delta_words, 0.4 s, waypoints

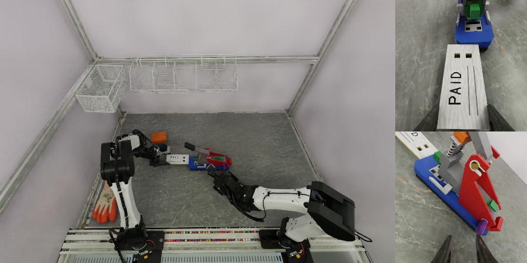R 96 794 379, -23 55 80, 70 -47 53, 30. L -169 844 494, 82 58 5, 1 7 -100, 56. Camera 881, -1 78 63, 100 1 0

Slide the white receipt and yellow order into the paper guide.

R right 0 tipaway 0 open 1 L right 25 up 4 near 17 tipnear 4 cw 1 tipright 3 close 3
